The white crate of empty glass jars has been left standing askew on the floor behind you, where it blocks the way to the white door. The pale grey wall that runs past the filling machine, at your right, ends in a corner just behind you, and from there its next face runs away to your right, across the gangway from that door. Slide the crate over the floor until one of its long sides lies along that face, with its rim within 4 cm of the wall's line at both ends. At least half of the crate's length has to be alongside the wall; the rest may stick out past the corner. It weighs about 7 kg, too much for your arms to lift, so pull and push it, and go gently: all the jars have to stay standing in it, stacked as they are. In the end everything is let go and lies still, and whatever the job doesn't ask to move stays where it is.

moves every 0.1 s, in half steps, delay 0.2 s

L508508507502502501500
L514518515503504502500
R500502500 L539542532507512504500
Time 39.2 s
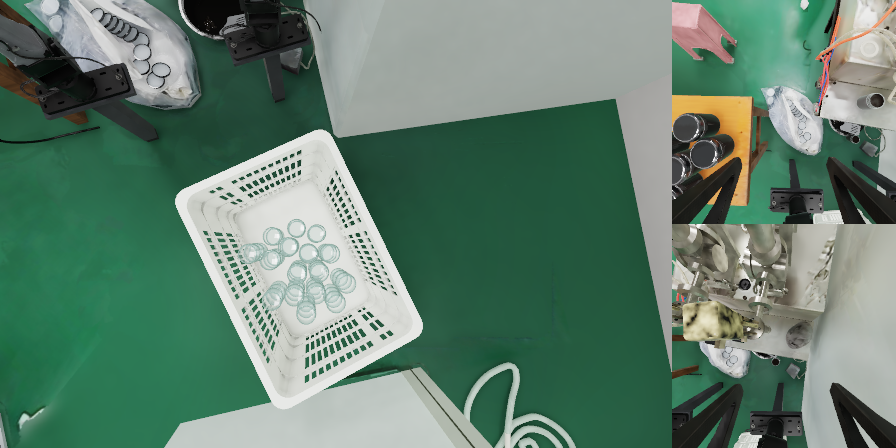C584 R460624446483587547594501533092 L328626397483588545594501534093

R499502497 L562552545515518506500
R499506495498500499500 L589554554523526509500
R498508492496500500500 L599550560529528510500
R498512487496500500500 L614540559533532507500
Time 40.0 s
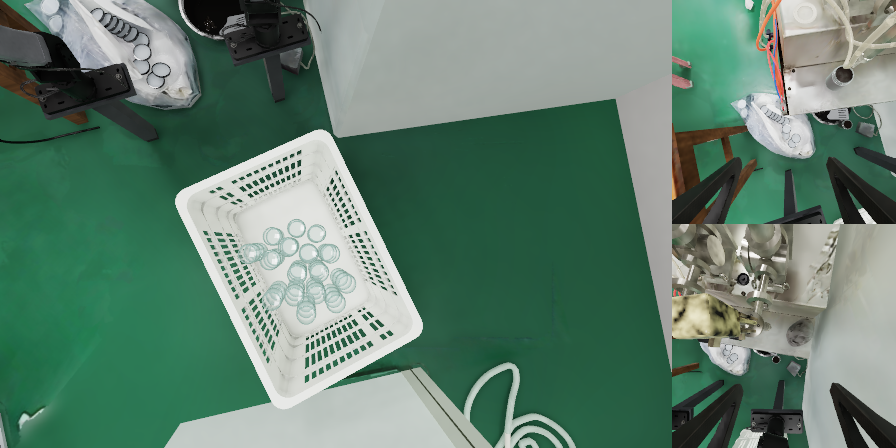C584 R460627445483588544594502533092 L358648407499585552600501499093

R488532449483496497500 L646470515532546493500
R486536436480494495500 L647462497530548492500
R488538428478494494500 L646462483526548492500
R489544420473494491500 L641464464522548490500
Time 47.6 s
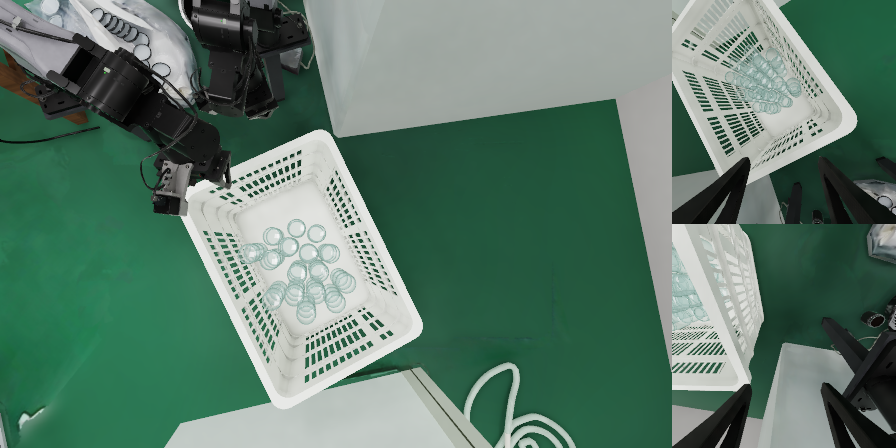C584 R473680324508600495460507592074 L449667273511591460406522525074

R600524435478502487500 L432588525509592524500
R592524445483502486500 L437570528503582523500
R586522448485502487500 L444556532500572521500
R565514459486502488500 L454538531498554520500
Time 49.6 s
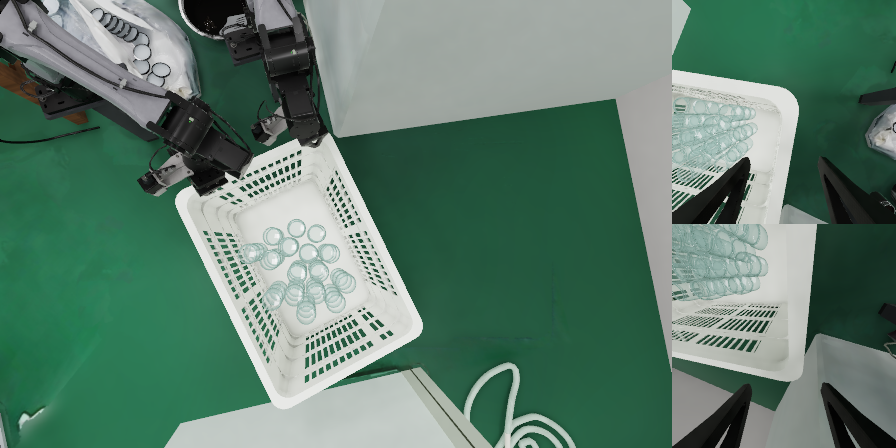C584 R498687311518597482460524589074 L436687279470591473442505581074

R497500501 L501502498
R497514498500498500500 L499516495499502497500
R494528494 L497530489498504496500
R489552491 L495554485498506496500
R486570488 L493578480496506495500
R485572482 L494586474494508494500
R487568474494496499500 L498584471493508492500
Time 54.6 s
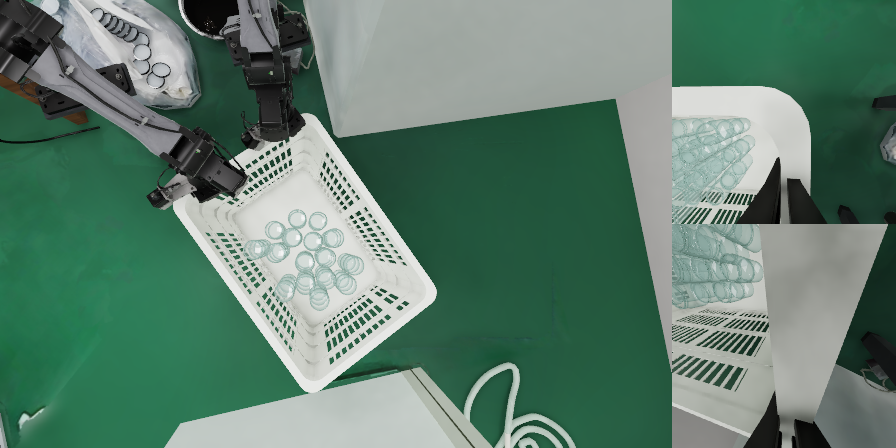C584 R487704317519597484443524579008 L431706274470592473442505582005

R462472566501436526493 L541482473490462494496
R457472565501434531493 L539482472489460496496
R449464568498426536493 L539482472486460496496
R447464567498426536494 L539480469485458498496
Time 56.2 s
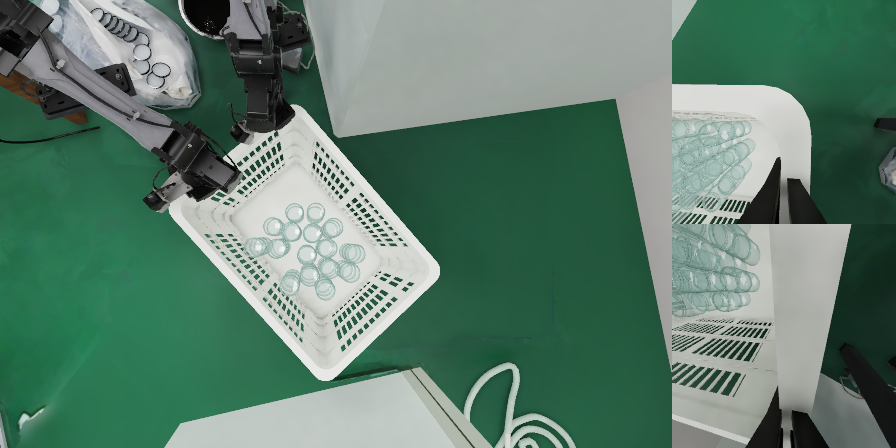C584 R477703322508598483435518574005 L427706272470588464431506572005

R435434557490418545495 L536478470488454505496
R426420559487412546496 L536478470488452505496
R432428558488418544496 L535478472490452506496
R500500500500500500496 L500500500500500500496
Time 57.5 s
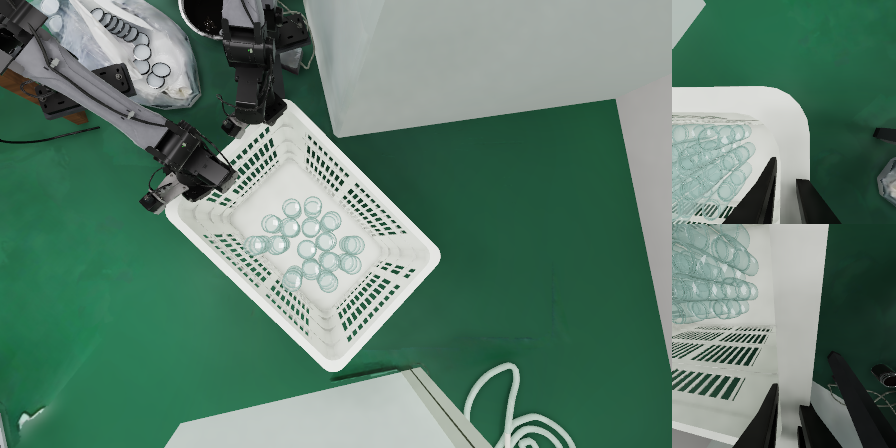C584 R472702324504598481431516571043 L425706271470587462428506569043

R510512506503500502506 L505496499486502496506
R509516508505502503500 L501494498483504497500
R506516506502504504500 L496496500484506495500
R503514506502504504500 L497492498485508494500
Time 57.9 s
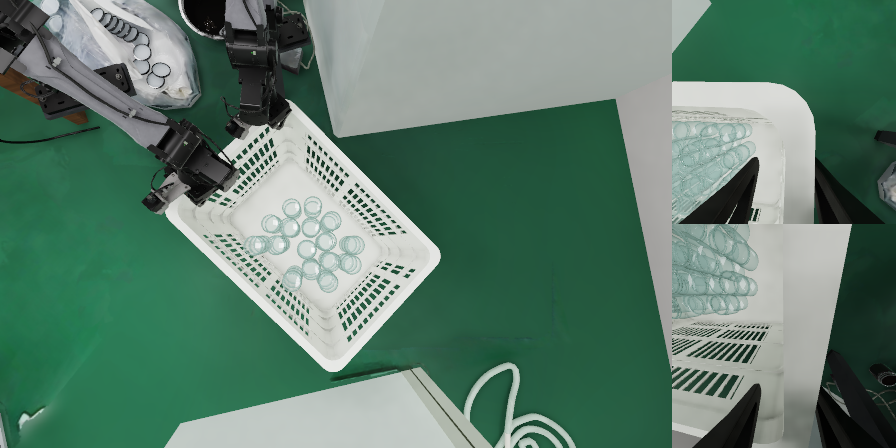C584 R474704325505599484429515569054 L426706272471586459426507567055

R499508502500506504500 L500490496488508493500
R497504498498506503500 L503486495488508493500
R497504498498504503500 L504486498491506492500
R496504500 L504486498492506493500
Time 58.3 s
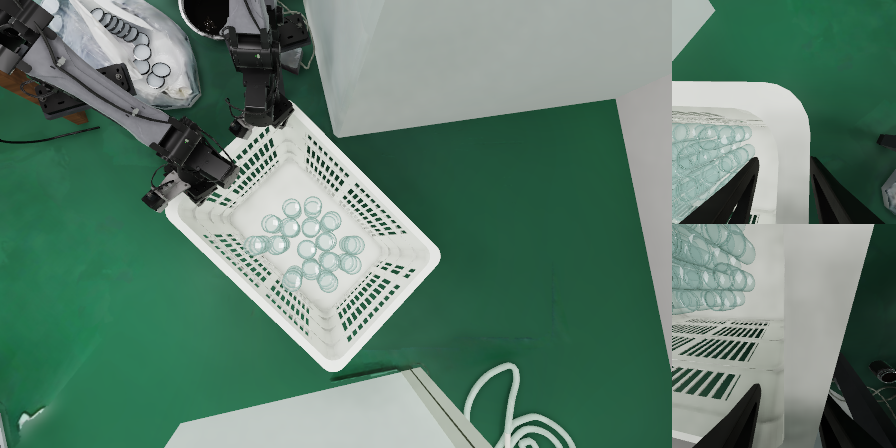C584 R475705325505599485429514569054 L425707271470585456426508567055

R495504501 L503488499494506494500
R496502500 L504486498494504494500
R496502500 L504488498496502495500
R495500497 L501490498
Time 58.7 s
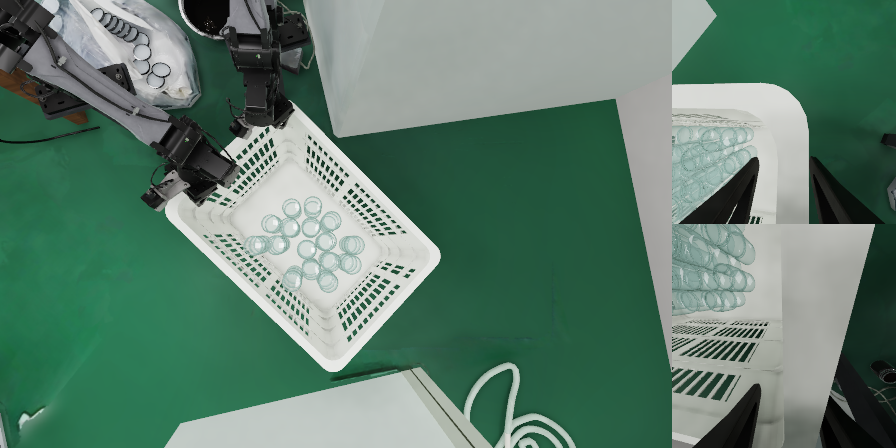C584 R475705326505599485430514570054 L425706271470584455428511569055

R496500500
hold
hold
hold
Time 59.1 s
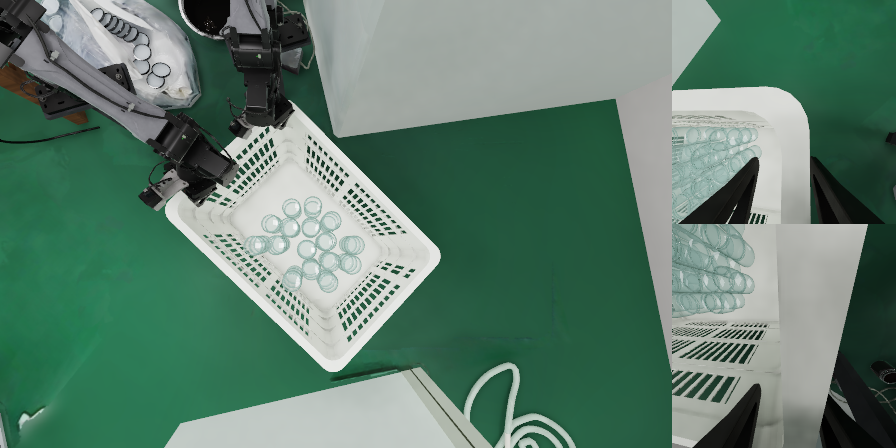C584 R475705325504599485430513570054 L426705271471584454429514569055

hold
hold
R500500500500500500460 L500502500500500500460
R500496500500500500460 L500498500500500500460
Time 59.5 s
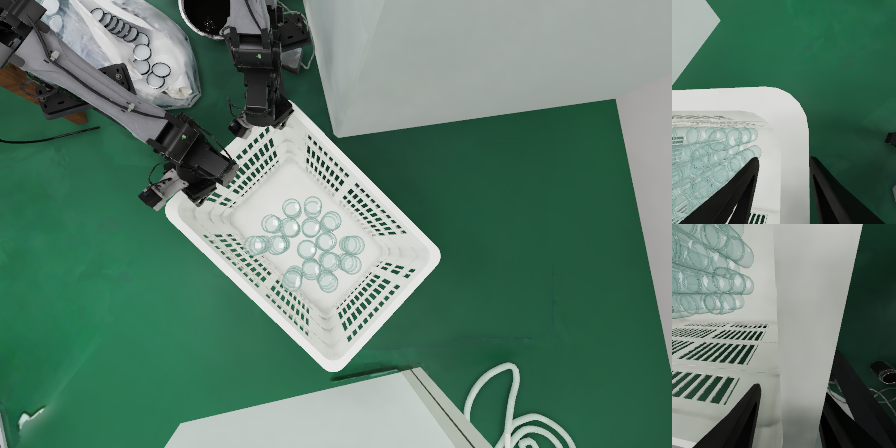C584 R475705325503599485430513570054 L426705271471584454429513569055

R500496500500500500465 L500498500500500500465
R500496500500500500485 L500498500500500500485
R501496498
R502496497
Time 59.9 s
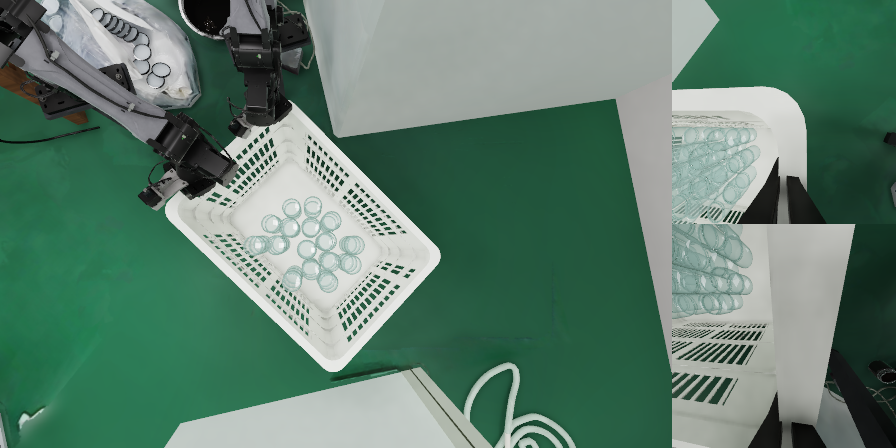C584 R474705326502599485430512571004 L425705271471584454429513569004

R502496497
R509484496502486501497 L511492493501494503497
R515480495502472504497 L519490488504488505497
R524474491502460508497 L530488480505484507497
R530472488501450510497 L541488473507480508497
R542474483502446508497 L553488464507476511497
R552476477502436508497 L566490455504472509497
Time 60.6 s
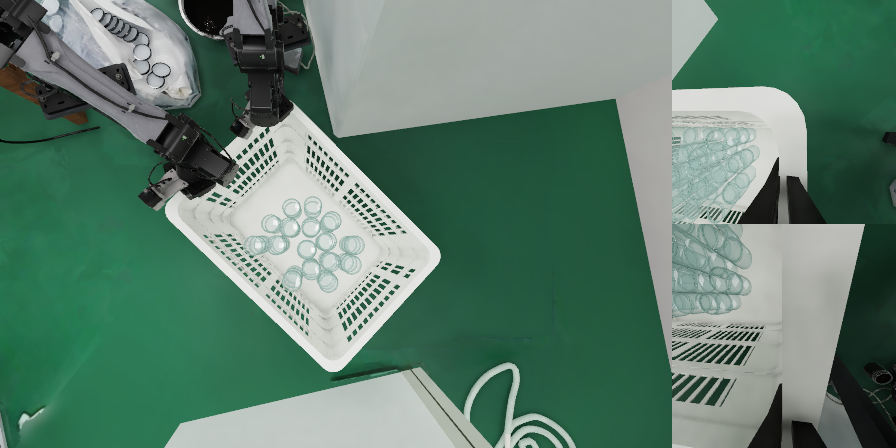C584 R474705326499599486428509569004 L425705272470585456429511569004

R564476470502436504496 L574490448502470508497
R567476467504436500496 L578490446500470507496
R569478468503440499495 L573492450500470507496
R571476469503444499495 L570492455500472507496
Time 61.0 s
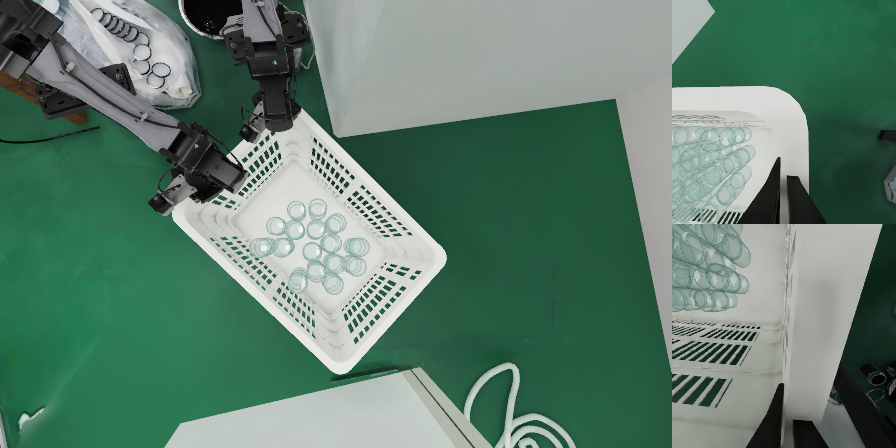C584 R479705323496599487423506564006 L431705268469585458428507569005

R568474470502446497495 L567494460500474507497
R568476470502448492495 L565498464502476508497
R560476477499450490495 L560502472504476509497
R553478484497452489495 L558504480506476510497
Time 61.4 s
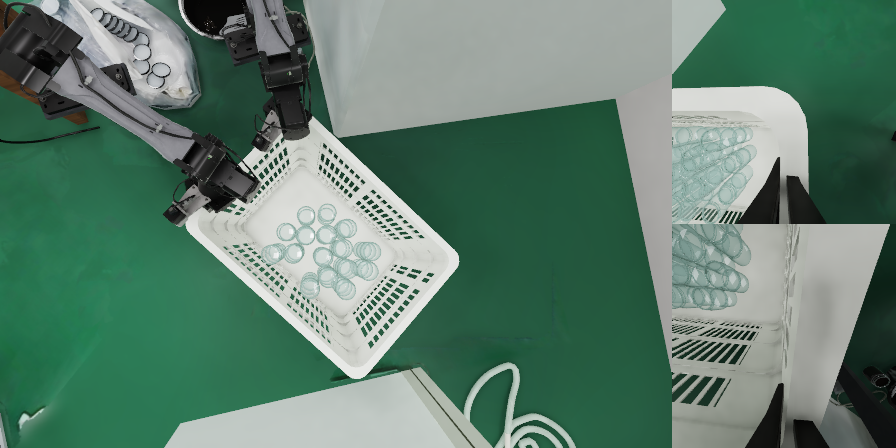C584 R485705319497599488421505562006 L438705263470585457427508567004

R537478500492454486494 L543506493507476508497
R522480513488456484495 L533508503508474509497
R497490533497456494495 L547502499498466496496
R474496552506456506495 L564496493489460487496
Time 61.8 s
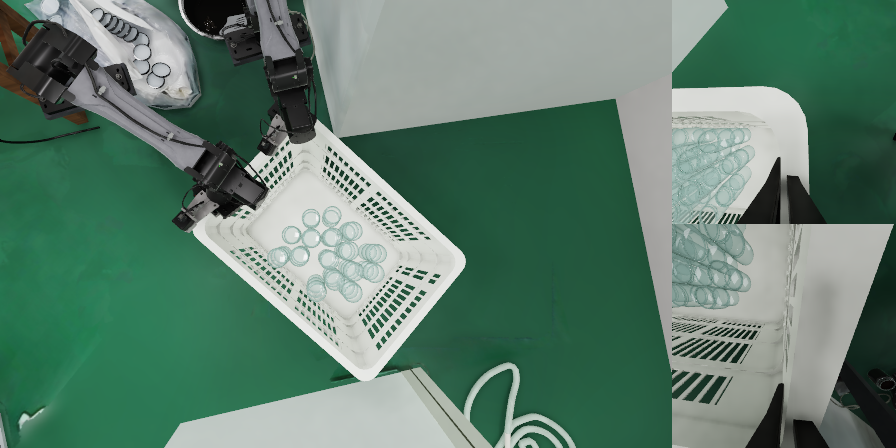C584 R487705317500599485420509560006 L441705261469585458426506567005

R473496554510456510495 L563492495489460487496
R473494554513454510495 L561492494493460489497
R473490551513454510495 L560494496497462494497
R469488549513452510495 L559494495499462495497
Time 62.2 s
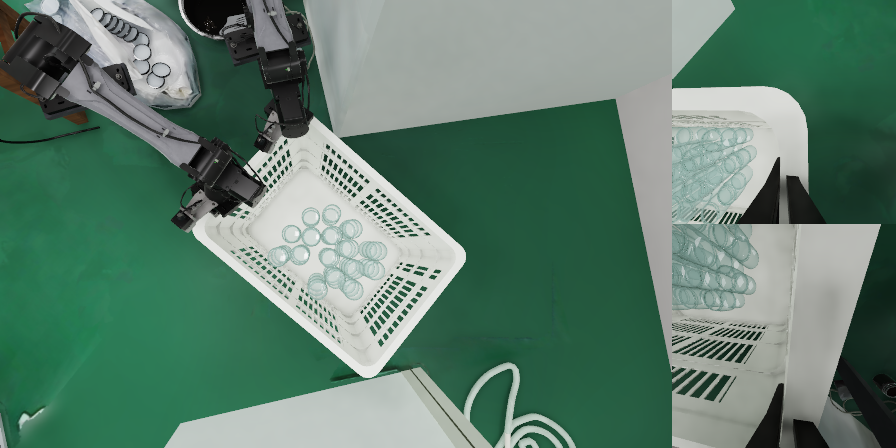C584 R485705318502598482420512559006 L441705261472584454424509564004

R467486548513452510495 L558494496500460496497
R467484548511450509495 L558494496501460494497
R468490546511452509495 L557496498503460495497
R461488547511444509496 L554496499504458498497
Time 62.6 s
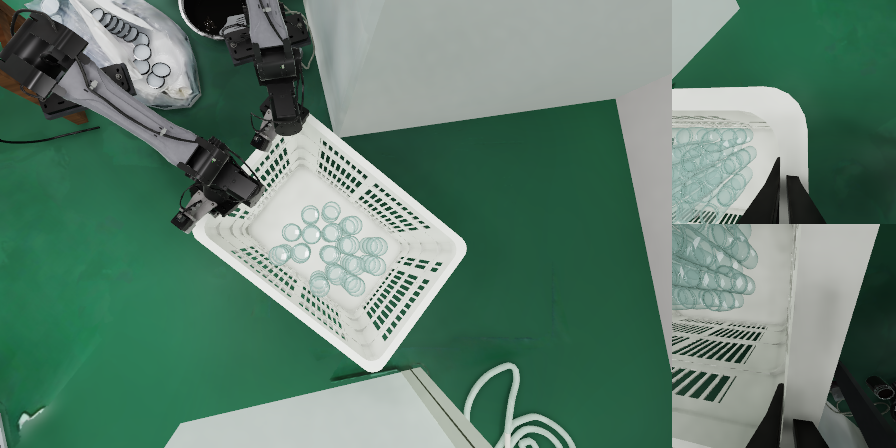C584 R483705319502598482419512557005 L440705260473584453422509562004

R467490545511446509496 L556496500505458496497
R470488543511448509496 L555496502505460496497
R471490541509448508496 L554496503505460496497
R471494539508450509496 L551498504506460497497
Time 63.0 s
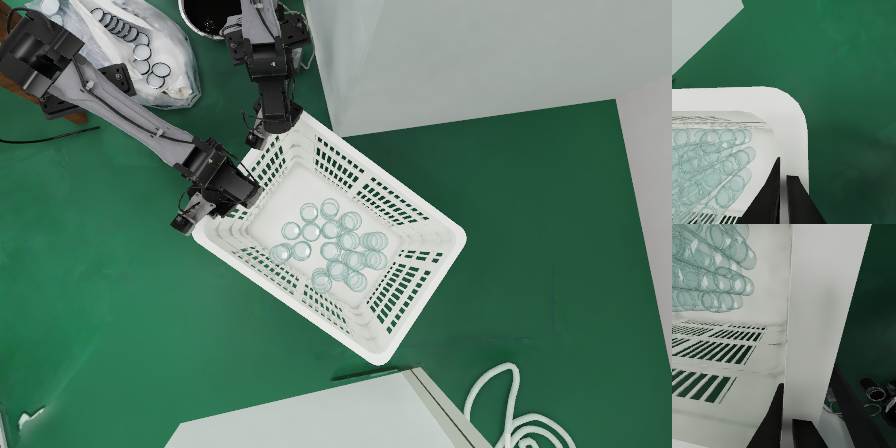C584 R479705320502598483416511553005 L439705259474584453419507558004

R471500539506450510496 L550498506506460497497
R463494541504440514496 L548498505507458500497
R462490538502438513496 L546498504509456501497
R459488539503438518496 L544500505509456501497
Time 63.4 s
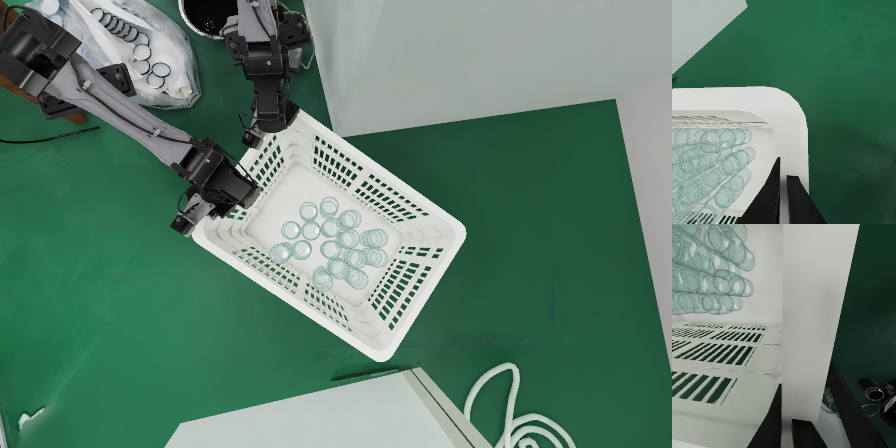C584 R477705321504598482417513554004 L439705259475584452417507555005

R457486538501436519496 L542500503508456502497
R462492533501440519496 L542500503508456502496
R466488527499444518496 L540500502508458502496
R460484525496438519497 L538500501508458502496
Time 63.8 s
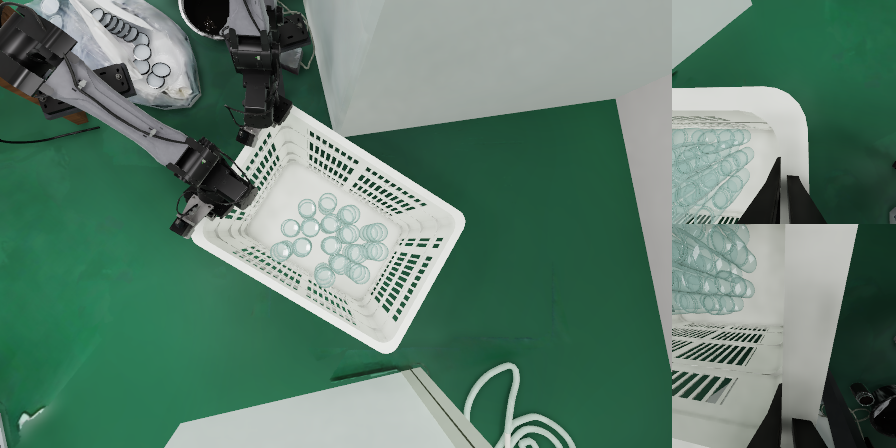C584 R474705322503598481414512550004 L438705258476584451415506552005

R460482525496436519496 L535500499509456505496
R455478525494438522496 L535500499509458505496
R458476524494434522496 L533500498509456505496
R463476520495440520496 L533500498509456505496
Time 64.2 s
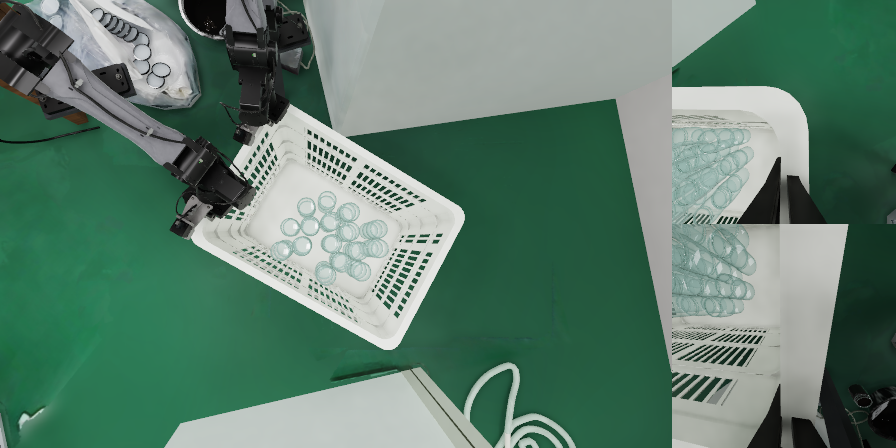C584 R470705323503598479412513546005 L437705258478584450413505548005

R463474520494436522496 L532500497509458505496
R462474517492436521496 L530500496508456507496
R468482516493442519496 L531500495508458507496
R464480514492438521496 L529500494508456507496
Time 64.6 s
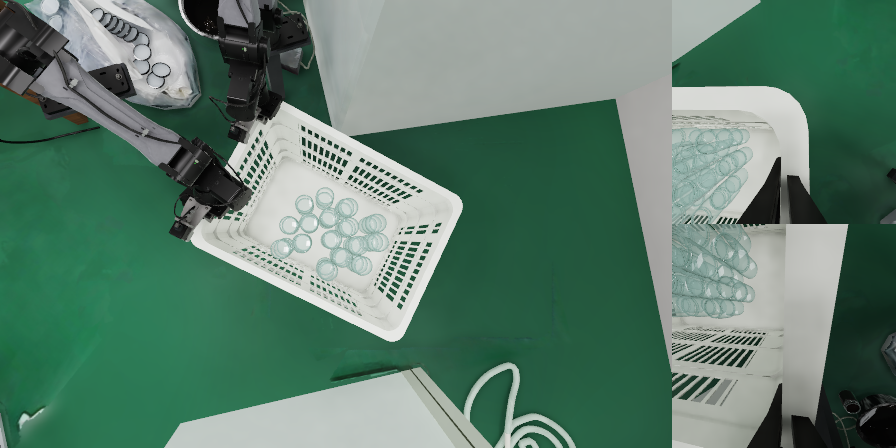C584 R467705324502597477410512543005 L437705258479584450411504545005

R467478513493442519496 L531500495508456507496
R472482509495444516496 L529500494506458506496
R473480507496446514496 L528498491505458507496
R474486506496446514496 L528498491505458507496
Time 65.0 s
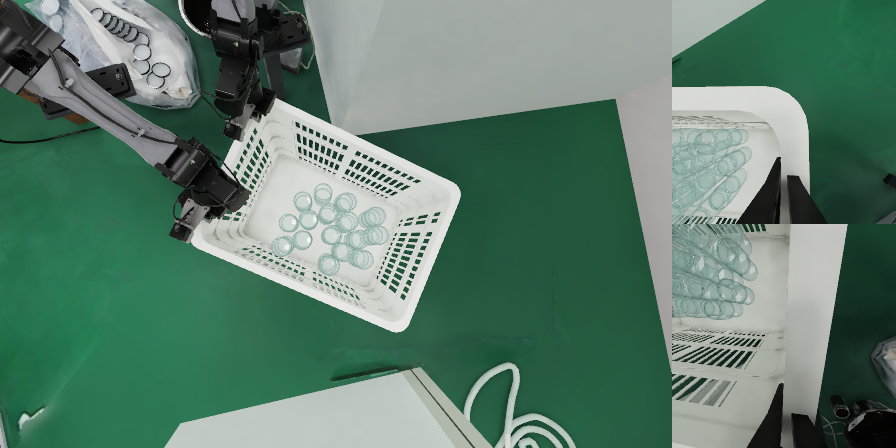C584 R463705325502597475407511535005 L436705257481584449408503540005

R475492504497446512496 L527498490505458507496
R467486509499438513497 L528498488505458507496
R466486506499436513496 L526498487507456508496
R471484506501442514496 L528498491505458507496
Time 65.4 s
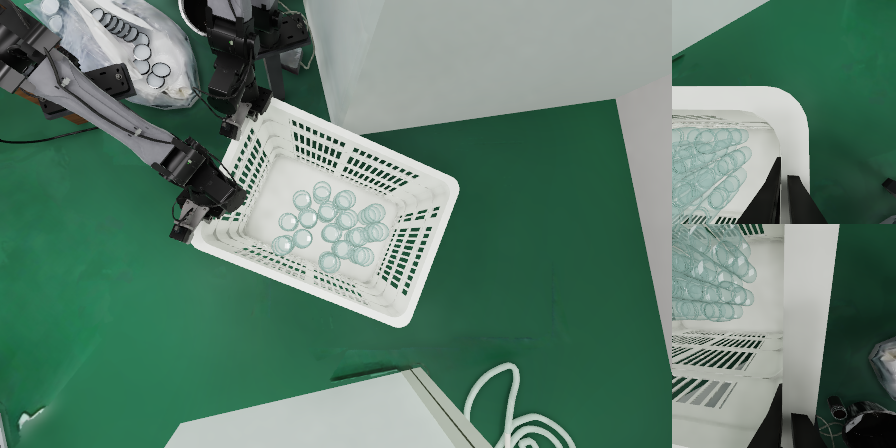C584 R461705325502597474407511535005 L436705256483584449407503537006

R476488505502446513496 L528498491505460507495
R482492503502448513496 L529498494503460506495
R487494502502450513496 L531498495503462506495
R496490500502466508496 L525498496502472501495
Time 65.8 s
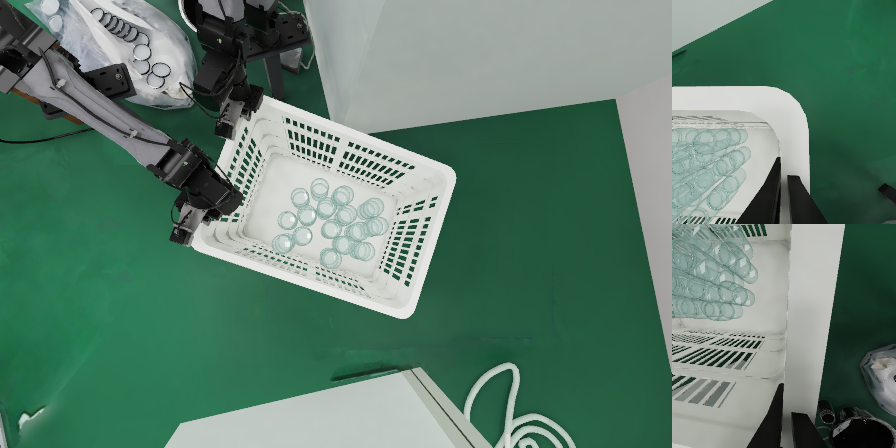C584 R457705325503596473405511528005 L435705256484584449406503533006

R502488497501480503496 L521498496500482496495
R505488496501484503496 L519498495500484493495
R507490492501498498496 L515500495500492488496
R510488490500510496496 L508500493497500485496
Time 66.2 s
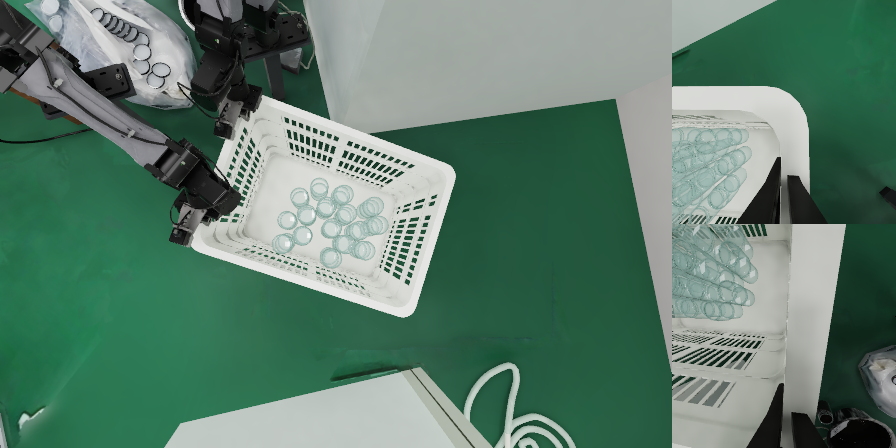C584 R456705325503596473404511527005 L435705255487584448405505532005

R513486489501514494496 L507500492497502485496
R511486488499506495497 L510500494500500488497
R511482488498504492497 L509500496502500489497
R513478489498504492497 L509500496501500491497
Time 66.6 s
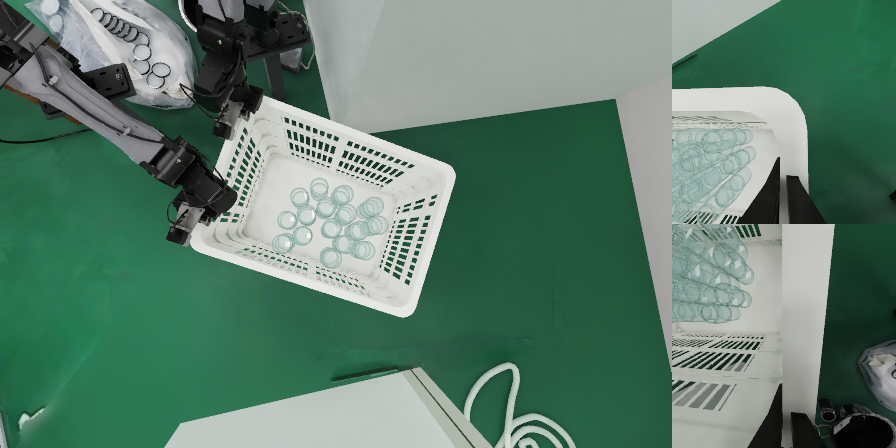C584 R456705325500597474406509532004 L436705255489584446406509532004

R513476489498504492497 L509500496501500491497
R500500500500500500497 L500500500500500500497
hold
hold
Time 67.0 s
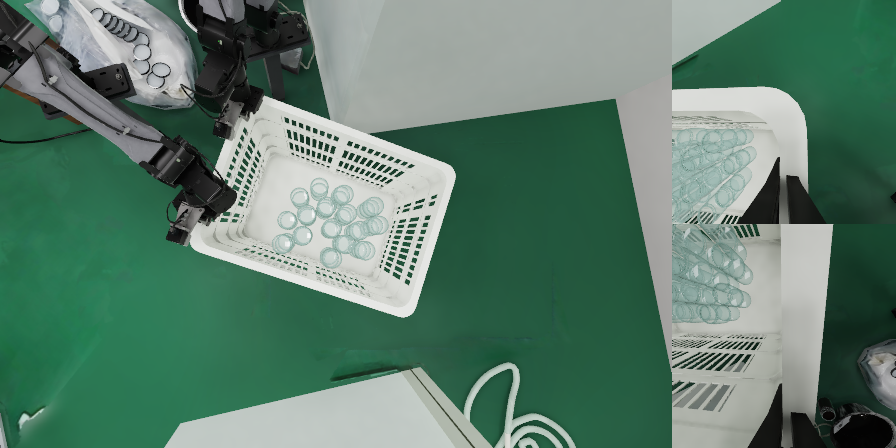C584 R456705325500597475406508532004 L436705255490584446406509532004

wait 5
R495498504499490497497 L506500501502496501497
R489494507499482495497 L511496504501490503497
R492492507496468495497 L515496502503484506497
R492490507497458498497 L516496500505478512497
R507488504498448503496 L529494498505472515497
R523490500499438506496 L545490498504468514497
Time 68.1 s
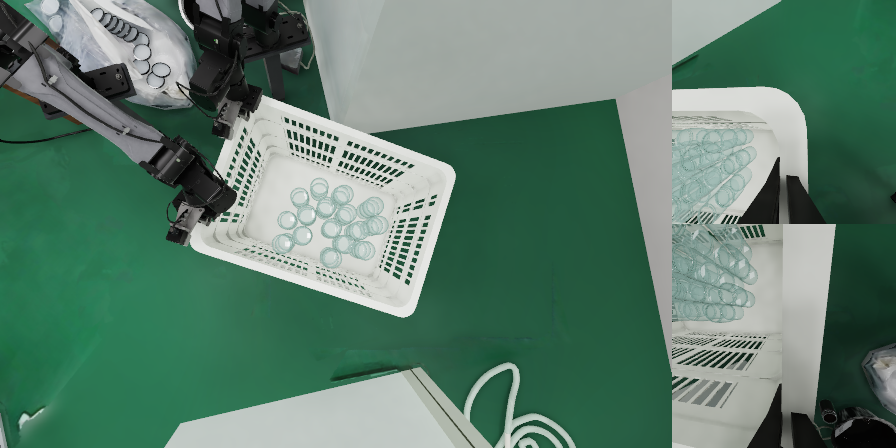C584 R456705325504596473405513530005 L435705255490584446406509532004

R542490499500436512496 L566486494504466509497
R555488497502434517496 L586486495501464505497
R568484498500440512496 L598486494501464503496
R581480501500446504495 L609488496499466502496
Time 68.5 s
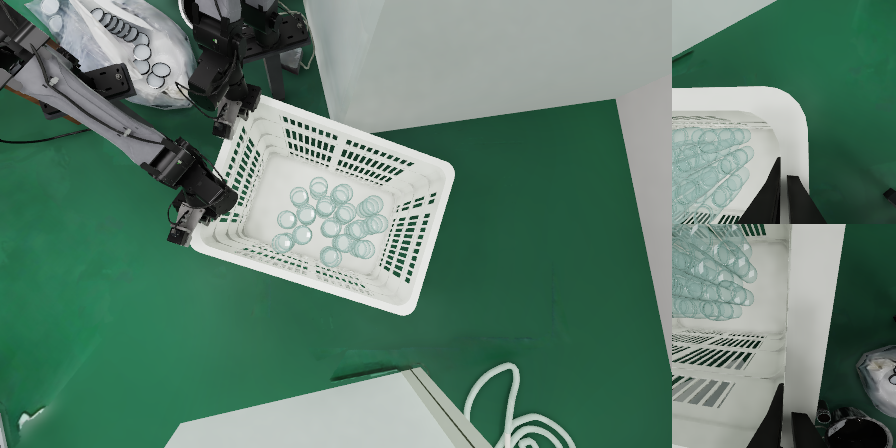C584 R455705325500597475403506524006 L436705255488585448405505531005

R583486504500448500495 L605488498499468502496
R589486506499444502495 L598490502498470503496
R589484510504446505495 L606492504496470502496
R589486510506450497495 L605496503496472502496
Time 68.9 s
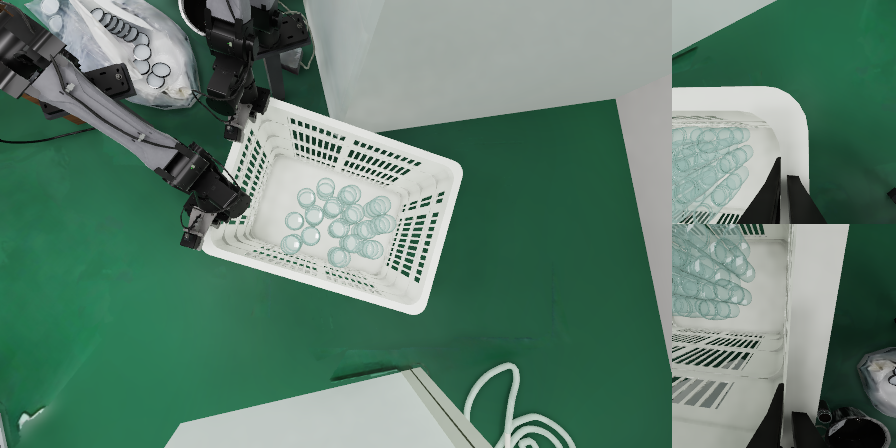C584 R462704324498597475403504523006 L443705254489585449405506530005

R579486511511452497494 L593500503497474505496
R588484512516444500495 L593498508496474507497
R591484514521444500496 L602498504496474507497
R589484514523448492495 L598504506494474506496
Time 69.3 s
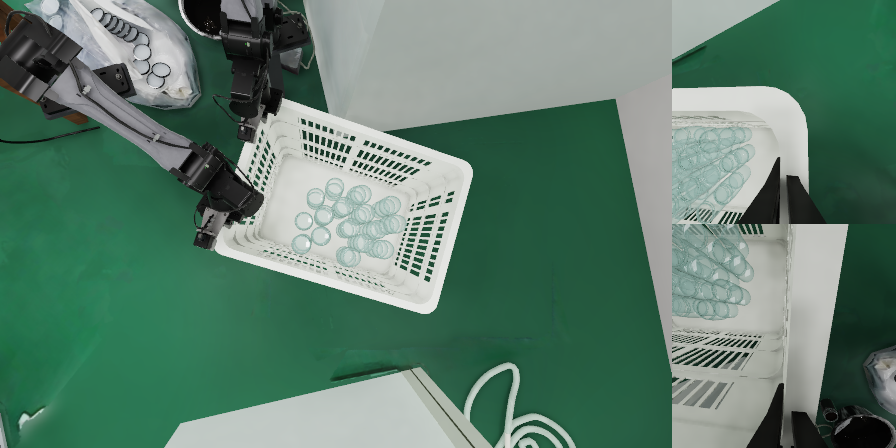C584 R469704324498597476403504523006 L451705254490585449405506530005

R578484517523452492494 L585504510495476509497
R574486520525454493494 L576506512497478510497
R582482522523450497495 L580508514497478510497
R585484521519450495495 L583510516497478510497
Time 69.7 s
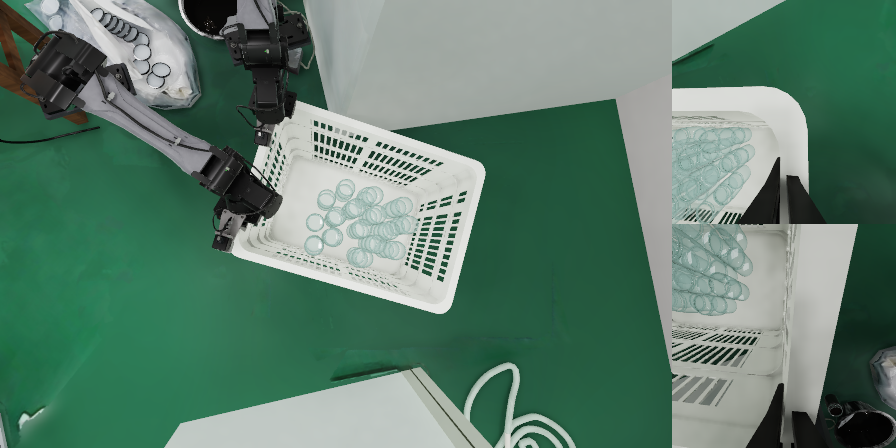C584 R477704323500598481402504522006 L459705252491585448405507529004

R575484523517452491494 L575512518497478510497
R562484520516452488494 L566512518497480510497
R551484520514454487494 L554512518498480511497
R544486521514454487494 L547514518497480510497
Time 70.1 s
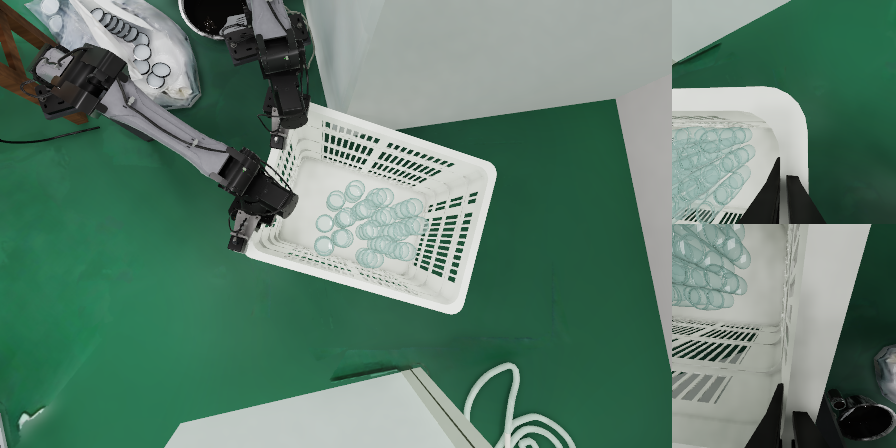C584 R484704323501599484402504520007 L467705251492585447404508528004

R539488520512466486494 L536516521497486505497
R536490518511478485494 L529516522496492500497
R534492517511486485494 L525516521495496497497
R536490518511484485494 L525512521495496497497
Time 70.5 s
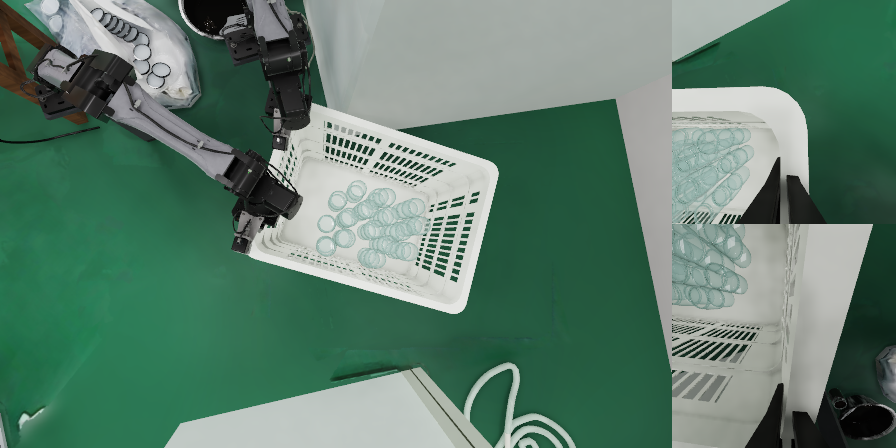C584 R485704322502599484402505520006 L468705251490585448404507529005

R534492517511490485495 L517512522496500495497
R530490515509494484495 L513512521498504492497
R529490514509500484496 L509512521497508489497
R527488513509504484496 L504510521498512487497
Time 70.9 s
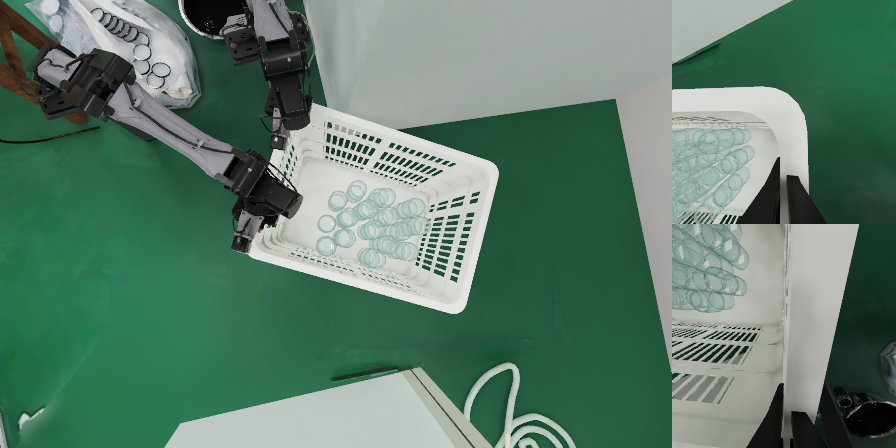C584 R485704323502599484403506524005 L468705251490584447405507529004

R527488513509500484496 L504510521499512490497
R527486513509498484496 L507508520500510493497
R527484513507496483497 L507504520501508494497
R527482513507496483497 L506502522502508497497
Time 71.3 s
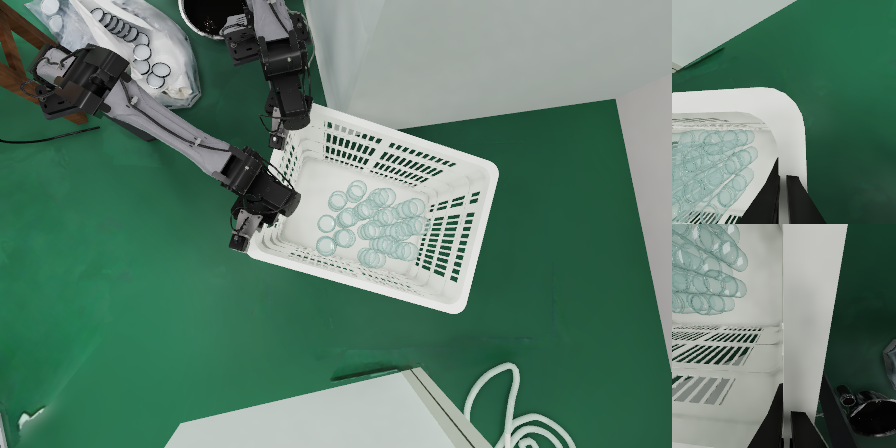C584 R486704323502599485404506527004 L468705251493584446405511530004

R500500500500500500497 L500500500500500500497
L500500500
hold
hold
L500502504
L500500504
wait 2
R494500506504490493497 L508500507502492504497
R488498514510482487497 L515498511504484505497
R482494519509468489497 L522496513505476507497
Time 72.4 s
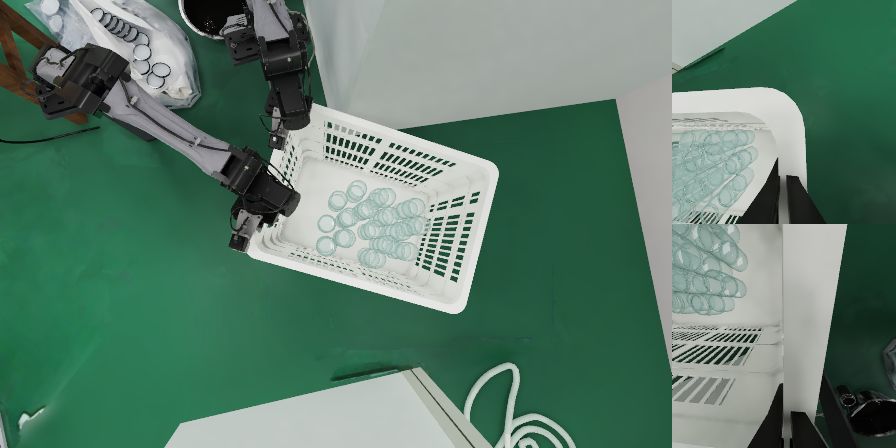C584 R486704323502599485404506527004 L468705251493584446405511530004

R473494526509458496497 L530496515505470512497
R465498528507450504496 L534498517505464515497
R460500532507442508496 L541498521505460515497
R459504534506440510496 L545498522505460515497
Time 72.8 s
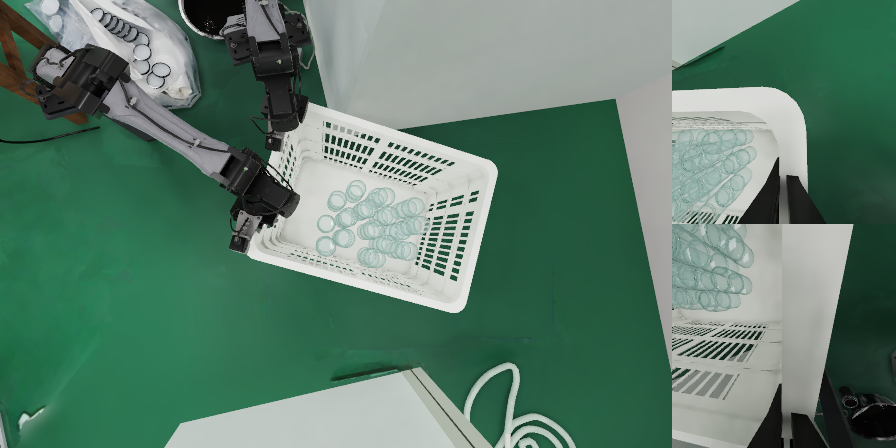C584 R484704322509599486404513524005 L467705251492584446404508526004

R459506534506436510496 L547498523504458514497
R455502534506434510496 L548498521504458514497
R452502530503434511496 L545500519504456514497
R460502530502438513496 L545500519504456514496
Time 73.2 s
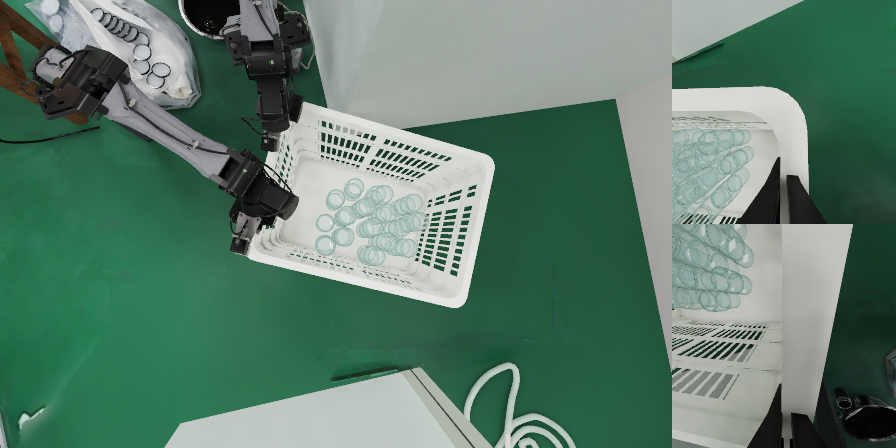C584 R480704322511598486403513519005 L466705250492584446403506524005

R465498528500442512496 L542500520502458513496
R464496526497444512495 L541500517502458513496
R462496522497444512495 L539506516502458513496
R463494520496444514495 L536506514500458512496
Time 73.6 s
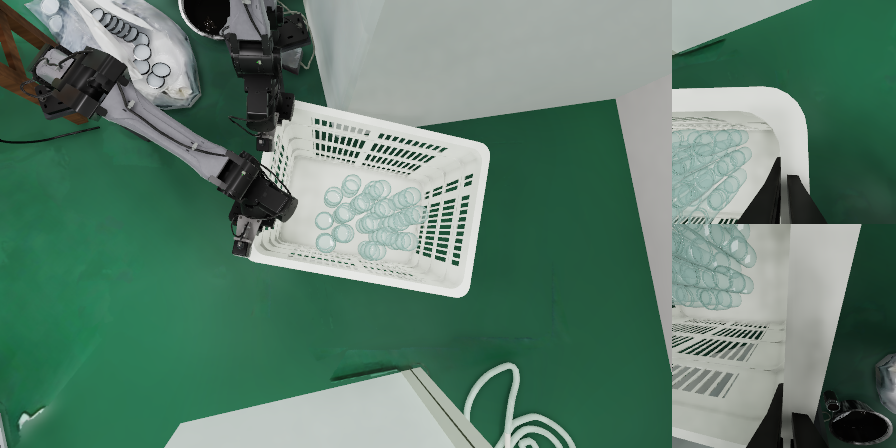C584 R477704322511598486402513514006 L466705249492584446402504520005

R462496517495446513495 L535504511501458510496
R461492515494448515495 L533504510499460509495
R453488514491438516500 L533504507500460512495
R452488511489436515500 L532504505500458512495
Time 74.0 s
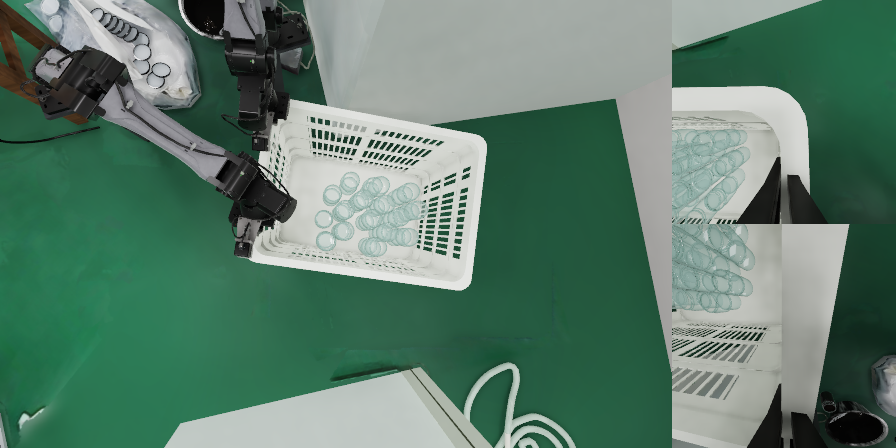C584 R474704322511598485402513513005 L466705249494584446401503515006

R456494509488440516495 L533502503498460511495
R463492508489444515495 L533502503499460509495
R464494507489446515495 L531502502499462509495
R465496505489448515495 L532502500498462508495
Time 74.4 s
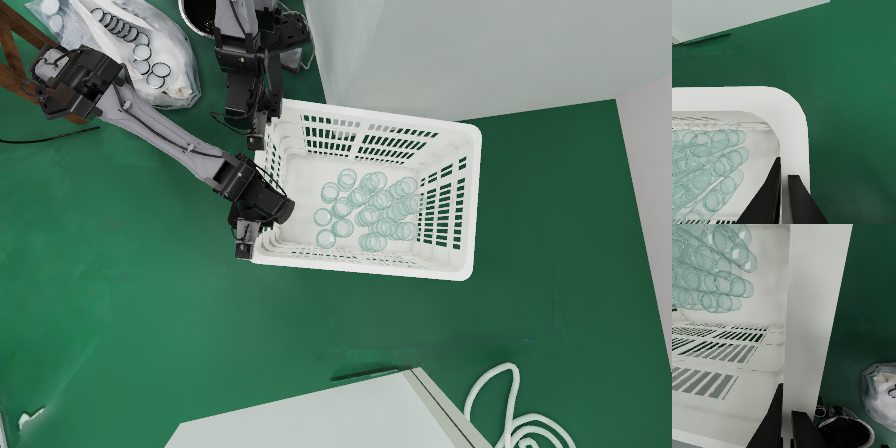C584 R470704322512598483401513505005 L466705248495584446401501511006

R463496504489448515495 L531502499498462508495
R462496501489448515495 L532500497498462508495
R462492501489448515495 L532500497498462508495
R461498500491450516495 L533500496498462508495
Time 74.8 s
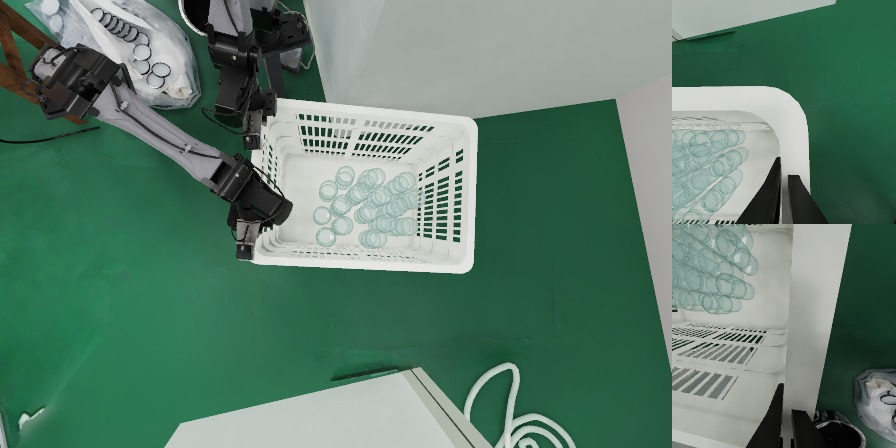C584 R467704321513597480401513499006 L466705248497584446400501507006

R462498499491450516495 L533500496496460507495
R460494498494450515495 L534498494497460505495
R458494497495450516495 L534498494497460505495
R456494495497450517495 L535500492497460505495
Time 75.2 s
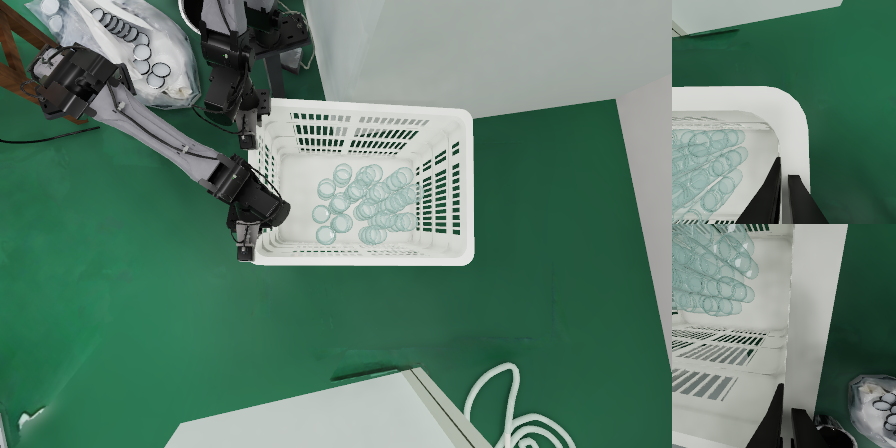C584 R463704320513597478401512494006 L466705247500584446400501502006

R456492495498450515495 L535500492497460505495
R454494496498450515495 L536498493497460505495
R454500496500452516495 L536498493497460505495
R446496497499444518496 L536498493497460505495
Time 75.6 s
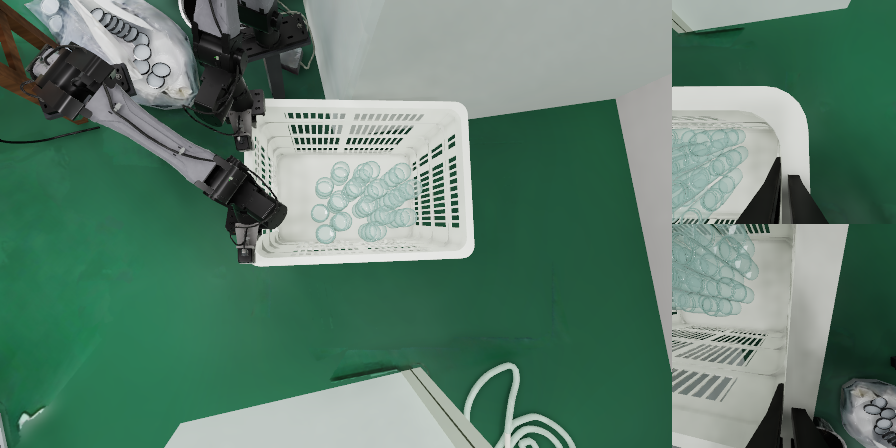C584 R461704319513597477401512491005 L466705246502584446400501498006

R450496499501446519496 L538498494495460504495
R453494501502448517495 L539496497495460504495
R452492500502450517495 L540496498495460504495
R449488500502450517495 L540496498495460504495
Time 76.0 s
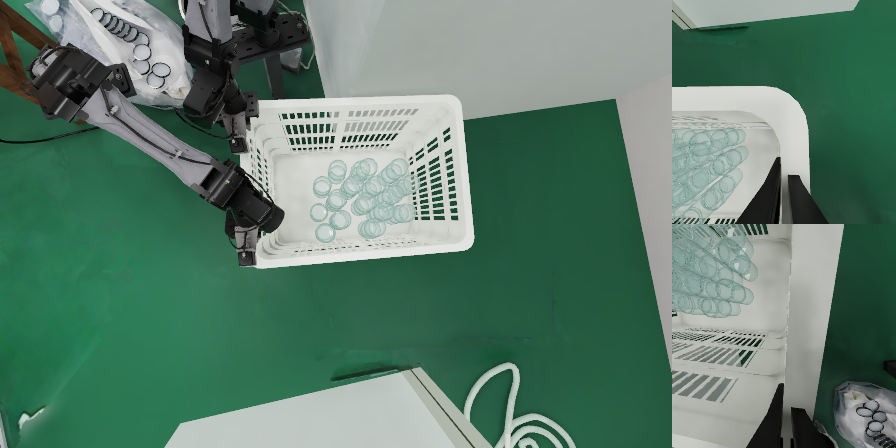C584 R456704317514596478402511486005 L466705245505585447400501492006

R449492500502450517495 L541496501496460502495
R448492502503450518495 L543496502496458502495
R446496501503452518495 L545496503496458502495
R445492503503452518495 L546494504495458501495
